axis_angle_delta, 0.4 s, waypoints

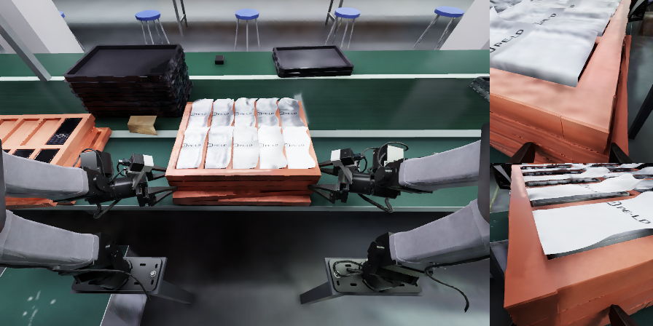R 239 -200 78, 33 91 -25, 94 -34 3, 68. L 229 213 76, 37 -89 -26, -93 -37 -4, 58. Camera -84 -8 561, 61 1 -79, 1 -100 -1

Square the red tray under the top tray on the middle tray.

right position: -0.9 -0.6 0.0; rotation: -0.16 -0.48 -0.86 2.8; gripper: 6.7
left position: -0.4 0.8 0.5; rotation: 0.03 -0.64 0.77 2.7; gripper: 5.9
